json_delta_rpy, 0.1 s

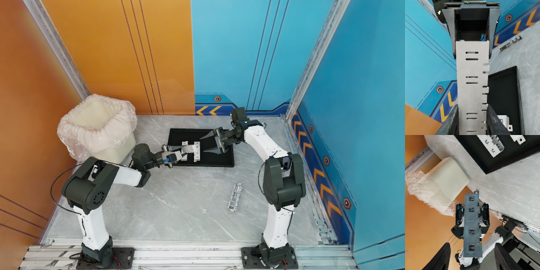R 390 -67 198, 2 90 -43, -69 -30 -66, 53. L 388 21 160, 41 -91 -1, -68 -29 -67, 32. Camera -122 -57 871, 64 0 -77, 0 -100 0

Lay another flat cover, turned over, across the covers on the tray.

{"right": {"position": {"x": -0.3, "y": 0.0, "z": 1.3}, "rotation": {"roll": 0.4, "pitch": 0.0, "yaw": 0.0}, "grip": 0.59}, "left": {"grip": 0.24}}
